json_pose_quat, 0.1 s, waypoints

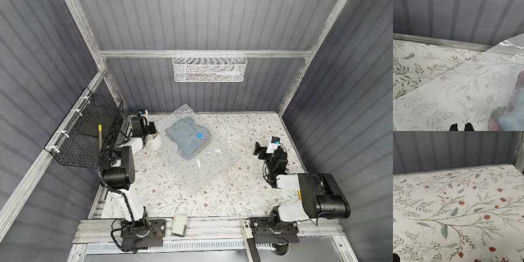R 377 -337 129, 96 -13 -24, -14 -99 -3, 95. L 538 330 138, 88 -7 -48, 0 -99 16, 6. Camera -120 62 885, 63 -1 -78, -2 -100 0
{"right": {"position": [0.377, -0.337, 0.129], "rotation": [0.032, 0.785, -0.067, 0.615], "gripper": 0.095}, "left": {"position": [0.538, 0.330, 0.138], "rotation": [0.066, 0.859, 0.041, 0.506], "gripper": 0.006}}

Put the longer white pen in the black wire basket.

{"left": {"position": [0.538, 0.330, 0.148], "rotation": [0.067, 0.859, 0.037, 0.506], "gripper": 0.000}}
